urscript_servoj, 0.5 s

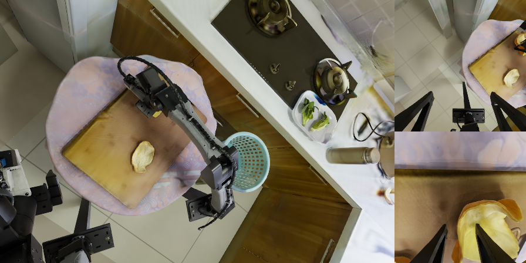R joints 24 135 115 -63 -2 -15, 444 -45 48, 10 9 -99, 63 -77 0, 47. L joints 14 77 99 -85 7 12, 274 298 312, 46 -1 -89, 0 -100 1, 93. Camera 324 150 969, -2 -38 -92, -17 -91 38
servoj([0.4186, 2.3539, 2.0130, -1.0988, -0.0374, -0.2617]) # right
rq_move(127) # right
servoj([0.2408, 1.3512, 1.7209, -1.4782, 0.1184, 0.2134]) # left
rq_move(0) # left

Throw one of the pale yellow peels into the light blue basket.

servoj([0.4186, 2.3577, 1.9931, -1.0598, -0.0396, -0.2614]) # right
rq_move(129) # right
